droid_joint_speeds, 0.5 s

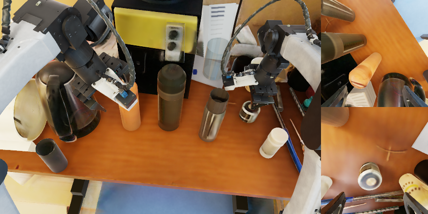R joints 0 116 101 -68 -3 -90, 416 -299 117, 11 6 -99, 99 1 11, 87. L joints -29 103 113 -86 14 104, 302 97 256, 9 -33 -94, -69 66 -30, 83. Camera -84 -3 735, 59 -2 -81, -1 -100 1

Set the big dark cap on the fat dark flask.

[-0.03, 0.10, 0.00, 0.00, 0.05, -0.07, 0.08, 0.00, 0.00, 0.00, 0.00, 0.00, 0.00, 0.10]
